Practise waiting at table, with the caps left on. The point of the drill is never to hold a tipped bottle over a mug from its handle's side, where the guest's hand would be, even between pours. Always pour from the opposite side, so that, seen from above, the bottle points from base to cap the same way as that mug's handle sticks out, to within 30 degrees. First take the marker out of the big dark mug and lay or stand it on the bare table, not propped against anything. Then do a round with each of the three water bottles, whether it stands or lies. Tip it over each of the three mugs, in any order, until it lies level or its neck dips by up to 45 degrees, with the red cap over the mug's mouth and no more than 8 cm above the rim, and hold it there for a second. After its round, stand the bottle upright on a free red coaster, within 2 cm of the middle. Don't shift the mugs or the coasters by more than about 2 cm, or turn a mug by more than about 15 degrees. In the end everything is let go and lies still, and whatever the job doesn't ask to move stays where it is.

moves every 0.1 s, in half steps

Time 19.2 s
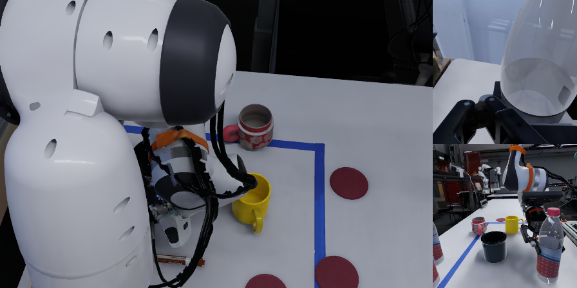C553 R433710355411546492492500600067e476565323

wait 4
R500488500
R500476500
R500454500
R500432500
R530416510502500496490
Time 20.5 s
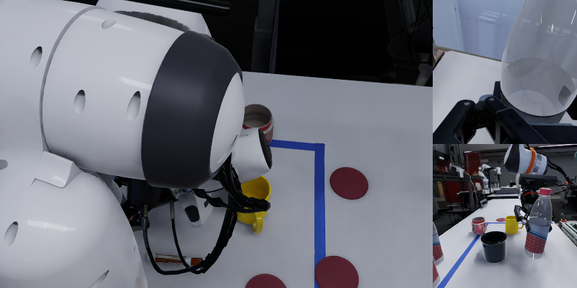C553 R444698360414551499493491599067e477559306

R674446546534514478490
R673460560540514474490
R667470575544512472490
R657476595548510468490
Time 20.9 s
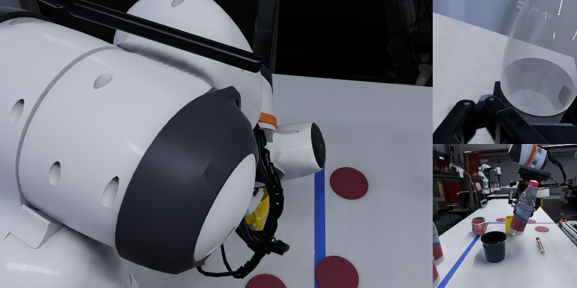C553 R472691371424561521501469595067e479556295

R647480611548510466490
R641480627550514464490
R639482635552514464490
R643488635550516460490
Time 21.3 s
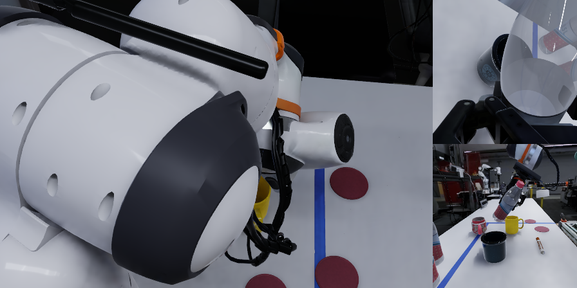C553 R489687386437565541501448585067e480556294

R649496635548516458490
R653508635544518454490
R653518637542518452490
R651530639538520448490
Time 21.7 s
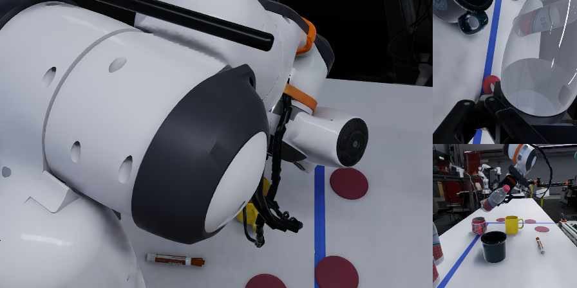C553 R512684406460563567497426567067e482558302

R649540643535520444490
R645548647531522438490
R645550651529524434490
R633550643525522436490
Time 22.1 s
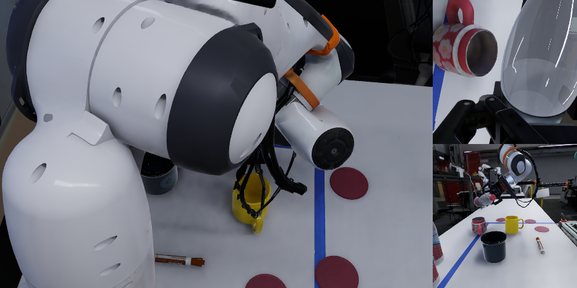C553 R532687424489556582483417554067e484564317

R621548633521522438490
R603542613516518446490
R591536597512516452490
R575528577508512460490
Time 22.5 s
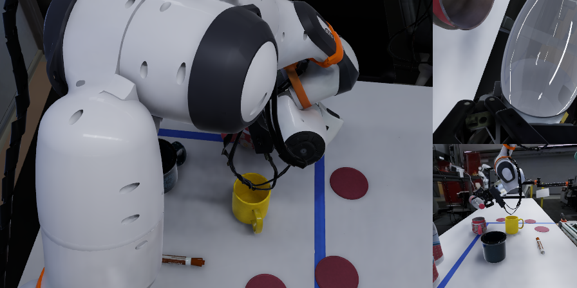C553 R544691438511547588470418548067e486571330

R563520563506510466490
R546514546504506476490
R534510534502502482490
R526506526500498488490
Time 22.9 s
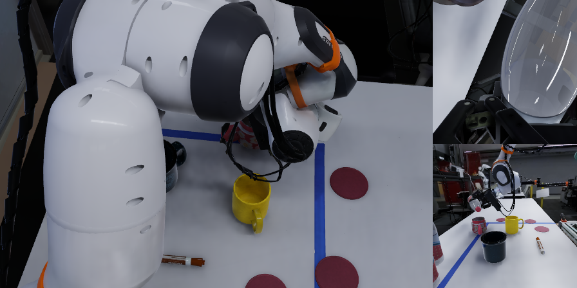C553 R548693442519544588465419548067e486575335

R522502520500498490490
R520502520500498490490
R518504518500498490490
R514506516500498492490
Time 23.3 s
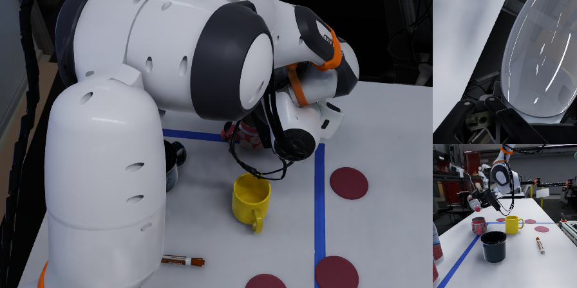C553 R550692444520543588462421548067e486576336

R508506512
R504506508
hold
hold
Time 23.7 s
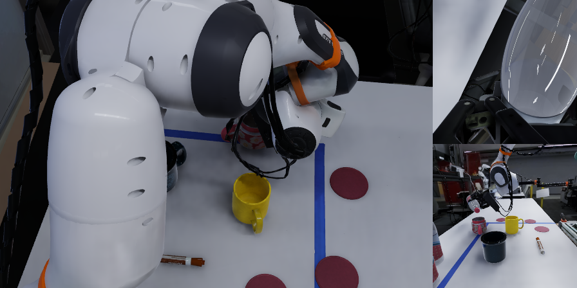C553 R551694445520544588461421548067e486577337

R500496498
R500494496
R498494496
R498494498
R496496498
R496496498
R496496496
R496496496
R496496496
R496496496
R482492486500496500490
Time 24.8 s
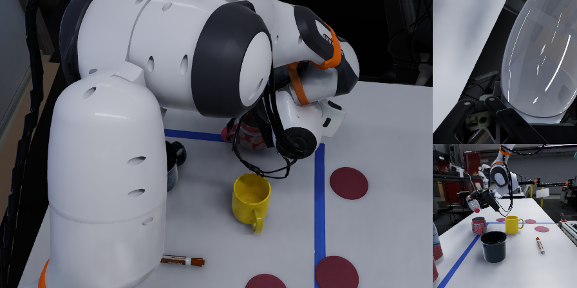C553 R551694445520543588461421548067e486578338

R468486476500494496490
R440476459500488492490
R416466445500484490490
R385460425502476486490
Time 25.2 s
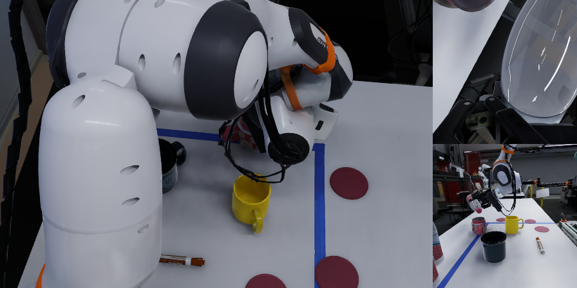C553 R544692441517543589455423546067e484573333

R363456411504470482490
R349460403504458478490
R341466399502446474490
R347474401502434470490
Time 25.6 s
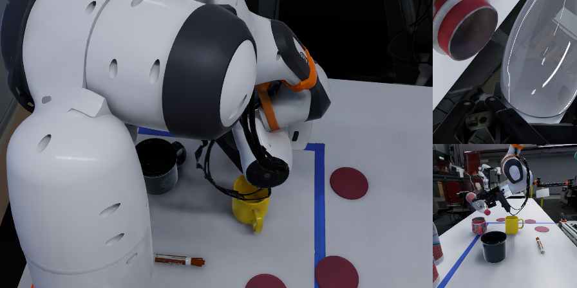C553 R522689430503541591439429534067e481565322

R355478405502428470490
R377482413500426470490
R393486421500424470490
R431486431500424470490
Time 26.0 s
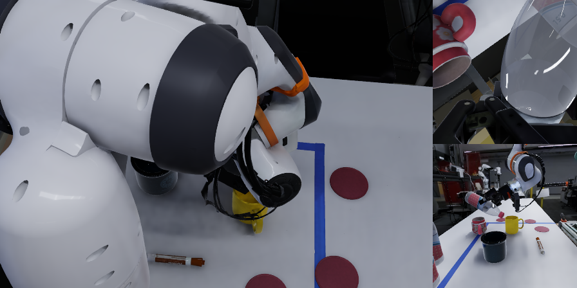C553 R505688419479543588423438512067e480561313

R461488436500426470490
R504492446498432472490
R534496454496438472490
R554498468496448476490
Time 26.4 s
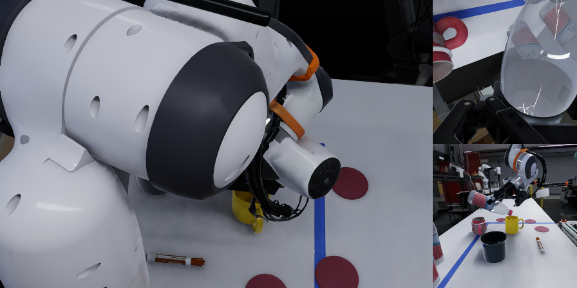C553 R501686409454549574415451480067e482560309

R564502479496454478490
R560508487494464484490
R554516492492470486490
R540522498492480490490
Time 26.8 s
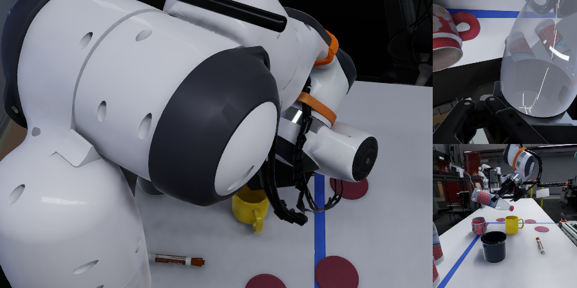C553 R507684406447552567416457467067e484560309

R528522502492486494490
R520520502492492496490
R516516500494494498490
R516514500494494498490
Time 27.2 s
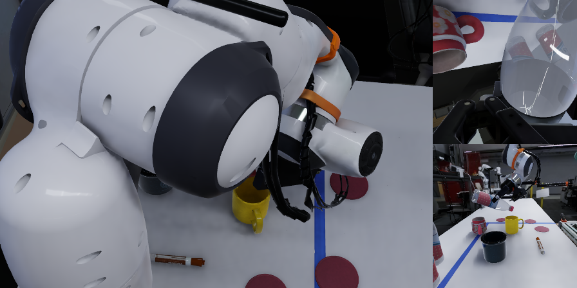C553 R508686406446554564416458464067e485561311

R516512502494494498490
R516510502496496498490
R512506502
R506504502
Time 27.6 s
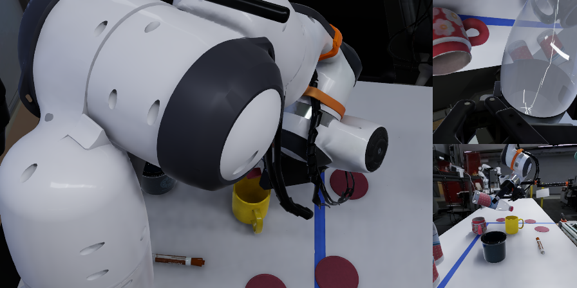C553 R510687406445556562417459463067e486562313

hold
hold
R496496500
R496496500
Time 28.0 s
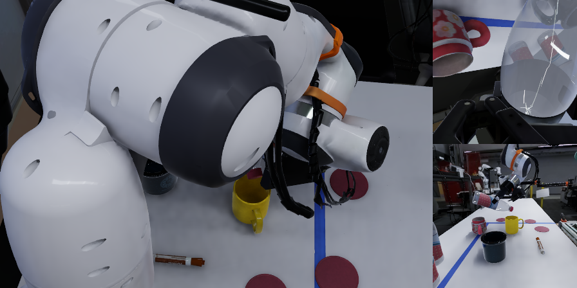C553 R511688406445556562417459463067e486563314

R496496500
R496496500
R496496500
R496496500
R498496500
R498496500
R498496498
R500496498
R482494508504496502490
R466492518506492506490
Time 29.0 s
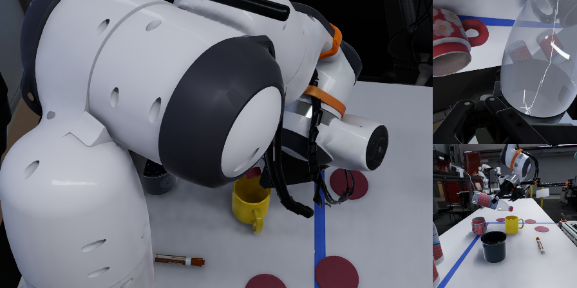C553 R509687407444555561417458462067e486563314

R436486539514480508490
R417484557522472510490
R407494563530456504490
R405510565536444496490
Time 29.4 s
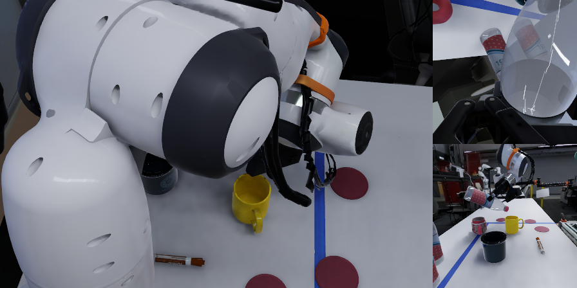C553 R496682413432546556427458446067e485563316

R420528549536434486490
R436538533534428478490
R450540512532426474490
R458534500532424472490
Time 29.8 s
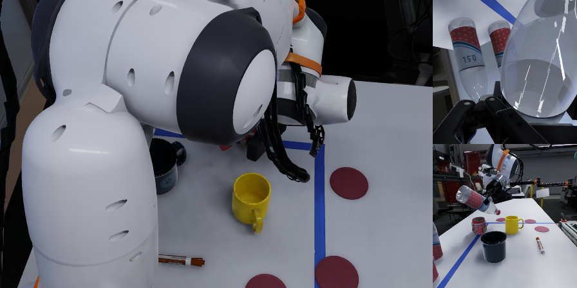C553 R484683416420546537448475419067e485568324

R458530488530424472490
R456528482528422472490
R446528470526422474490
R436528463524420474490
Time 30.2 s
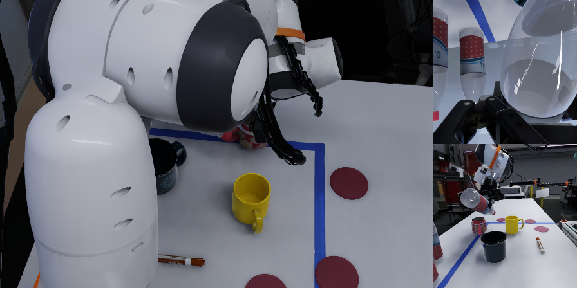C553 R477685411418556512479490403066e483569328

R422530449522420476490
R411528439520418476490
R393528423518418476490
R381526413516420476490
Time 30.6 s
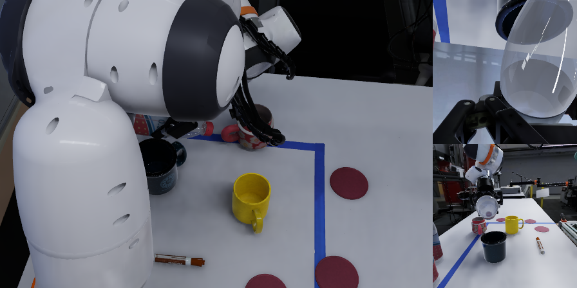C553 R464688402427566483519496402066e477568328

R381526409514432478490
R385528405512442480490
R405526411510454486490
R421524417508464490490
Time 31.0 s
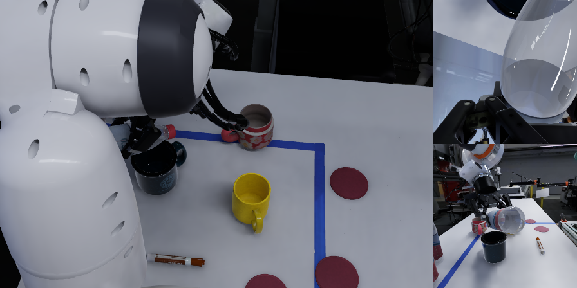C553 R446691390442573465547495412066e470565323

R443520433506474492490
R460518446506480494490
R476514466504488498490
R488510480504494500490
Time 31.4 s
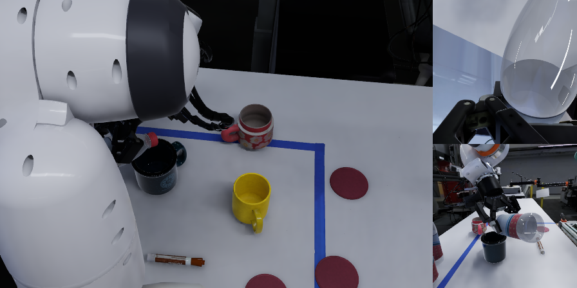C553 R440693383448575460555494417066e468564320

R496508488
R498508492
R498508492
R498508492
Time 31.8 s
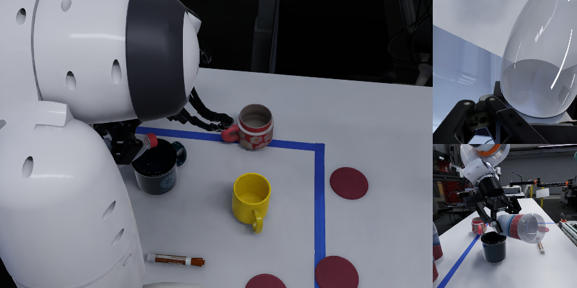C553 R440693383448576460555494417066e468563320

R498506492
R496504494
R496502498
hold
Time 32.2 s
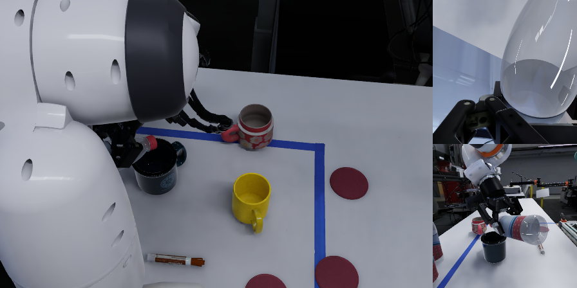C553 R440694382448576460556495417066e468563319

hold
hold
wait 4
R498500502
hold
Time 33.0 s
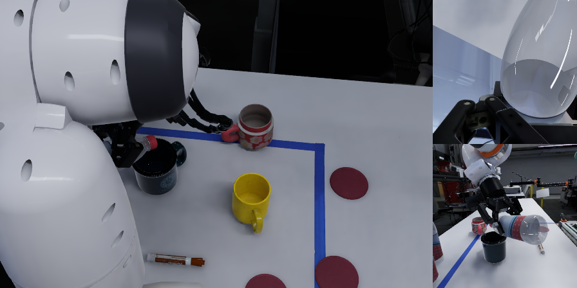C553 R440694382448576461556496417067e468563319

R516496504502502494490
R534494506506504486490
R570490511510508472490
R602486511514510460490
R636478513516514448490
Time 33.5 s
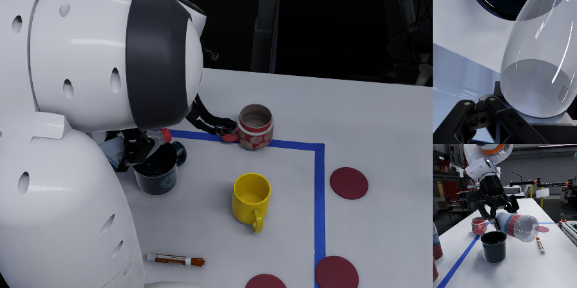C553 R449694385456584467553495415067e469562315

R658472517519518442490
R670470520523520440490
R676472522525520440490
R676474524525520442490
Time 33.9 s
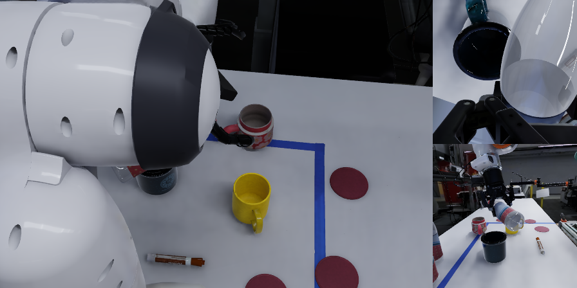C553 R474691390480596481544492411067e472558306

R676478526525520444490
R676480532525520444490
R676482538525520444490
R674484546527518444490
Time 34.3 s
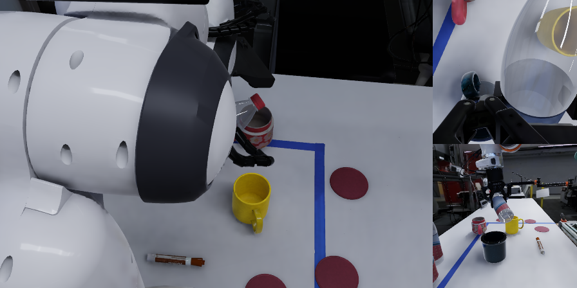C553 R497688394503600493535493407067e475557302

R672484552527516444490
R672490554527514442490
R675498558527514438490
R672512548525512436490
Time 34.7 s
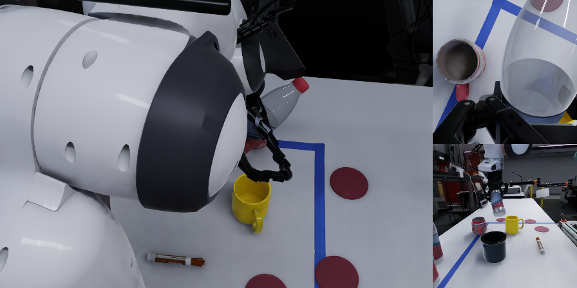C553 R526685400535593507527498404066e477558303

R670522542523510436490
R668530530521508438490
R666534523521506438490
R670538510521502440490
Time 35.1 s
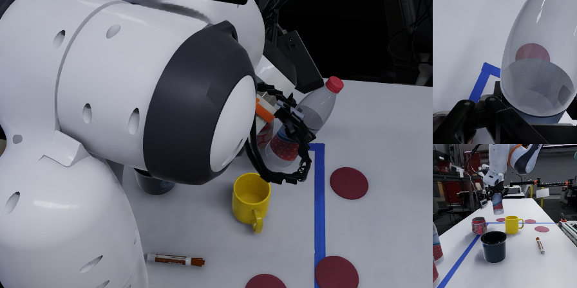C553 R550688400563576514523499403066e480561312

R672538504521500440490
R664540499518498446490
R654540497516498450490
R628550503512496460490
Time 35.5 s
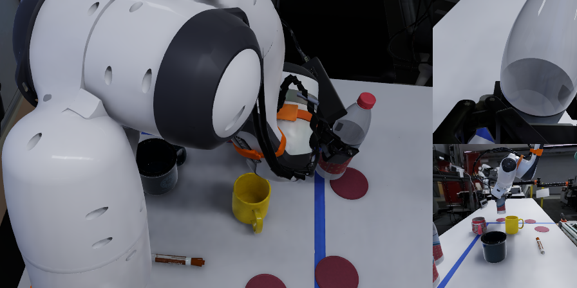C553 R572693395580557518522500402066e482566323

R604560507510496466490
R570560515508496478490
R544556524506496486490
R526548530506494492490
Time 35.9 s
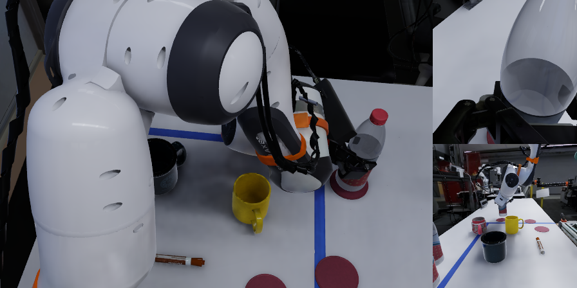C553 R581700393585548519522499402066e484573333

R518542530506494494490
R516536528506494494490
R516534524504496494490
R516530522504496496490
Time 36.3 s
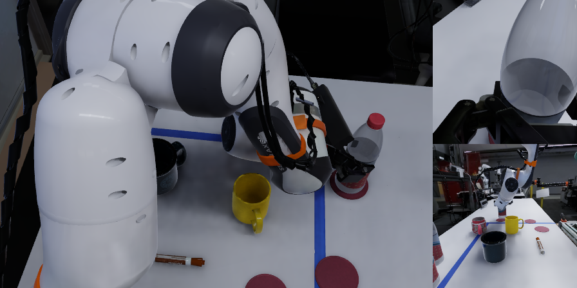C553 R581704394586548520523499403066e484576336

R514528520504496496490
R514524520506496496490
R514522520506496496490
R514520520506496496490
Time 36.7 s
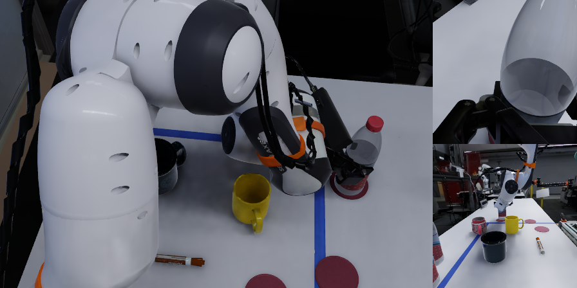C553 R581706394586547519522499403066e484577338

R514518520504494496490
R512516520504494496490
R512514520504496496490
R512512520506496496490
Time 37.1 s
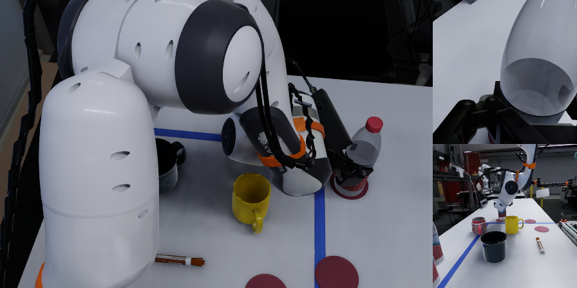C553 R581707394586547520523499403066e485578339

R512512520506496496490
R512512518504496498490
R512512514
R510508510
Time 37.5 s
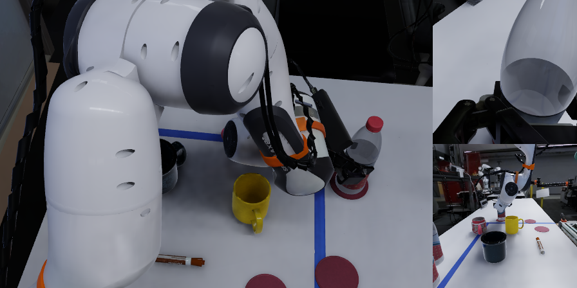C553 R582708396586546521524500403066e486579340

R506504506
hold
hold
R496500500
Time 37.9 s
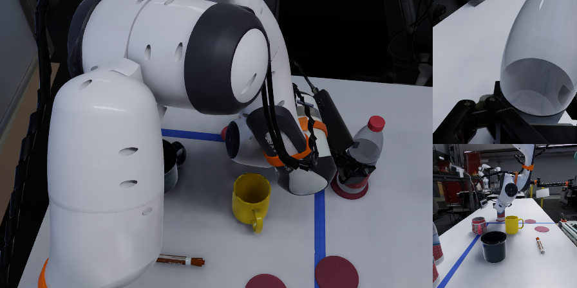C553 R583709397586546522524501403066e486580340

R496500500
R496500500
R496500500
R496500500
R496500500
R496500500
R496500500
R496500498500500500522
R496498498500500500522
R474484494500500500522
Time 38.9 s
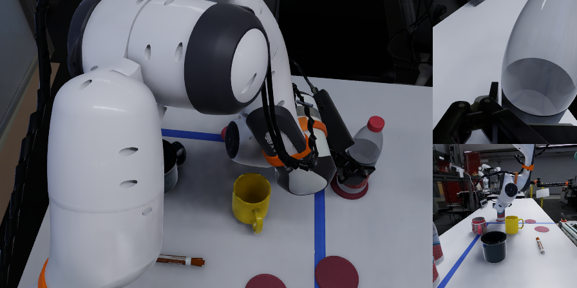C553 R583709397586546522525501403079e486580340

R456468486500500500514
R420444473
R392422457
R374422455498502500500
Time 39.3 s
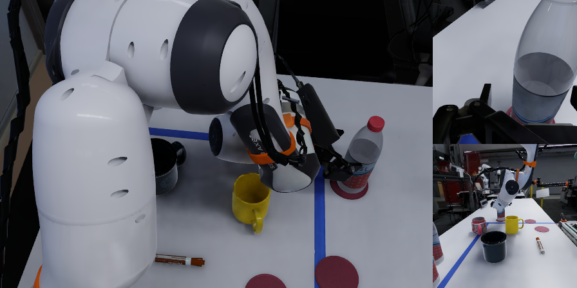C553 R573703398586545525527503404088e482575335

R368428459496498500500
R354442471494492500500
R344454481494488498500
R334468493492484498500
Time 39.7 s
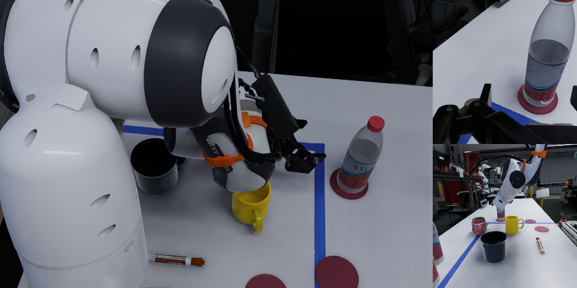C553 R554697399584545530532504405088e476567325

R330476502492480498500
R332486510494478498500
R338490513494478496500
R342496517496478496500
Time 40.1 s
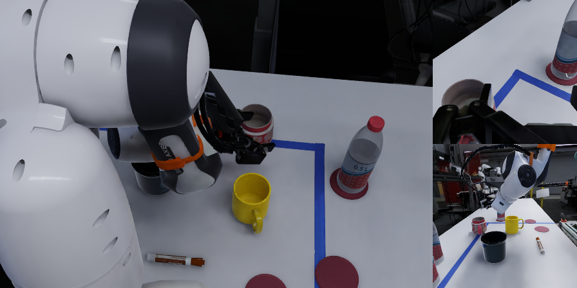C553 R523695405578545543546504411088e469563319

R346500521496478496500
R346504523496476496500
R348508525498476494500
R350512527498476494500
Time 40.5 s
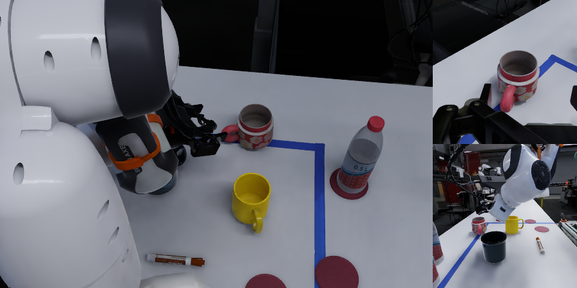C553 R500695411572544554558505419088e464563318

R350518529500476492500
R350524535502476492500
R350528541504476490500
R350534545506476490500
